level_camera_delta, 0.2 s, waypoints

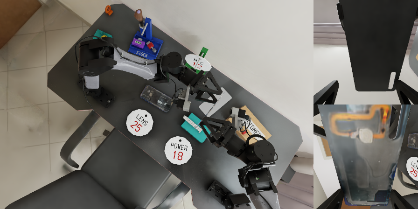R 164 664 67, -76 13 63, 8 99 -11, 70. L 204 657 157, 75 -17 -64, 14 98 -11, 91. Camera 952, 0 98 19, 100 0 0

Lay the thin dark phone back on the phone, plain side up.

R500502499500500500483 L507512493500500506501
